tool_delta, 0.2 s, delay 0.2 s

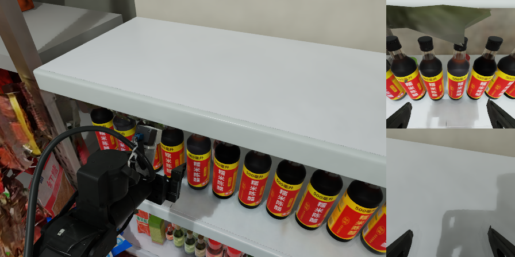R 375 218 349, 14 52 84, 99 -2 -16, 92. L -66 418 390, 40 26 88, 91 0 -42, 92. Camera 638, 0 64 77, 100 0 0

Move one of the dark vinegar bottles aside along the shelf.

L501511504500503500500
